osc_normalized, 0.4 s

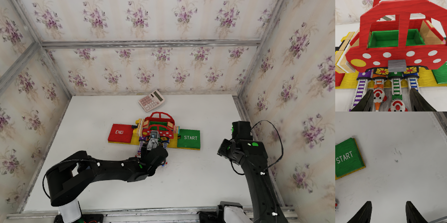R 237 -333 162, 41 -6 -91, -47 -87 -16, 50. L 325 -6 94, 90 -9 -44, -12 -99 -5, 51. Camera -126 -59 878, 65 -2 -76, -2 -100 1

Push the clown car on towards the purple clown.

[0.000, 0.000, 0.000, 0.000, 0.000, 0.000, -0.06, -0.001, 0.002, 0.000, -0.003, 0.000, -0.010, -0.10]
